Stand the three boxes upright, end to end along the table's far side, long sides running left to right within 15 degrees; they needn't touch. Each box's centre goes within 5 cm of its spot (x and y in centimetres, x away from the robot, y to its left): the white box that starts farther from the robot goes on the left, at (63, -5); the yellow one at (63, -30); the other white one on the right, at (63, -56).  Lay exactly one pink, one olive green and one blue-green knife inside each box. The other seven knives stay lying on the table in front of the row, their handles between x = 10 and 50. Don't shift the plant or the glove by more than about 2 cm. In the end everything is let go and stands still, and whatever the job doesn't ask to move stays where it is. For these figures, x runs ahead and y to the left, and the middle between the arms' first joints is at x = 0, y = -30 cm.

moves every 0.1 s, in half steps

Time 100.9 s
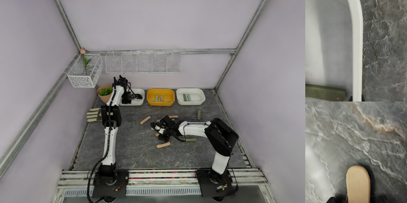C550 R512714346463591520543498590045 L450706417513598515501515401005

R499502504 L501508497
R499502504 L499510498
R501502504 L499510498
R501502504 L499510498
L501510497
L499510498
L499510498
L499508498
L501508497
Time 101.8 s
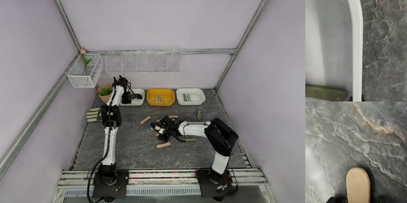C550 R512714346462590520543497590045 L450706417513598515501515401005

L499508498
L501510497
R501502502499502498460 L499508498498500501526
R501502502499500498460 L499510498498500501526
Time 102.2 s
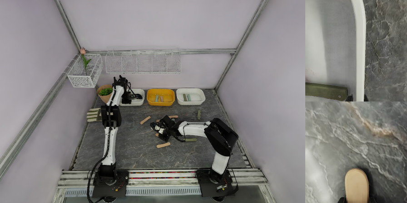C550 R512714347462590521543496590024 L450706418513598516501516401020

R501502497499500498475 L501510496498500501519
R503502497497500499478 L500510494
R503502497497500499478 L501508491
R502502495497500499478 L499502492
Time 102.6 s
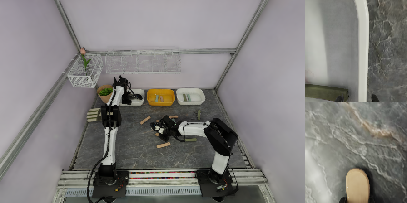C550 R512714347463590522543496590023 L450707418513598516501516401029

R503490497 L499502492
R504478499 L499502492
R503438503 L499500492
R503400509499504498490 L499498492
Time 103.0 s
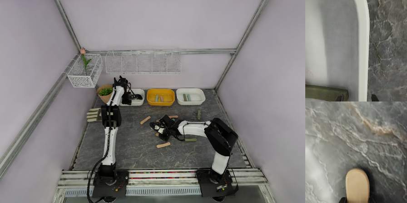C550 R512712347465591520543497590023 L450707418513598516501516401029

R500364517 L499488492500500500500
R502340518503504503490 L499478492504500501500
R511354513501506504490 L499444492506500500500
R521380505498506501490 L501400496513500500500
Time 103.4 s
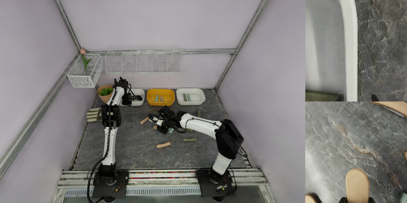C550 R508692351462589523544495590023 L450709417513598515501515401029

R550424520495516498490 L506370500519498500500
R567450539497524499490 L510362492521498499500
R595460574501540502490 L540396462508490497500
R608456604505550507490 L564436441494480496500
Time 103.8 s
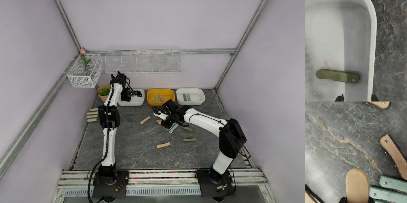C550 R518688359467591525555496584023 L451694417514596523504523403029

R614450622510556509490 L602476412485468493506
R616446633515558512490 L627498399484460491506
R613452636515558512490 L635498396490454491500
R609466637515556512490 L632482408501450491500
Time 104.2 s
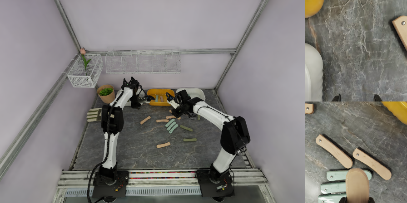C550 R535684378474589537575494566023 L470697400515598512513510401035

R609476642514554510490 L628474420509446488500
R610480641514552510490 L625476423510444486500
R611478643516550509490 L625482423509446484500
R612476645518548508490 L627486422508446482500
